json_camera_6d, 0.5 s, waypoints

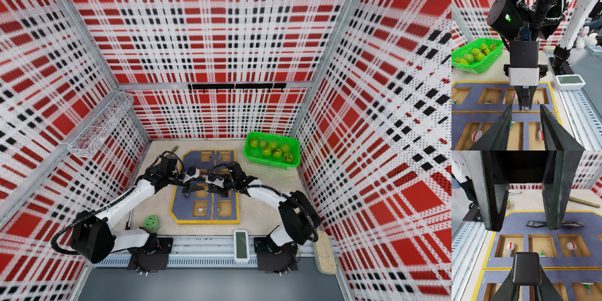R -80 204 788, -87 32 38, 1 -76 65, 15. L -115 164 739, 93 24 28, 0 77 -64, 42. Camera 892, -1 -65 -76
{"right": {"position": [-0.080, 0.204, 0.788], "rotation": [-0.497, -0.566, -0.658, 0.008, -0.761, 0.649], "gripper": 0.015}, "left": {"position": [-0.115, 0.164, 0.739], "rotation": [0.370, -0.595, -0.713, -0.002, 0.767, -0.641], "gripper": 0.042}}

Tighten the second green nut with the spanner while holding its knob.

{"right": {"position": [-0.080, 0.204, 0.788], "rotation": [-0.502, -0.562, -0.657, 0.003, -0.761, 0.649], "gripper": 0.000}, "left": {"position": [-0.115, 0.164, 0.739], "rotation": [0.369, -0.604, -0.707, -0.009, 0.758, -0.652], "gripper": 0.042}}
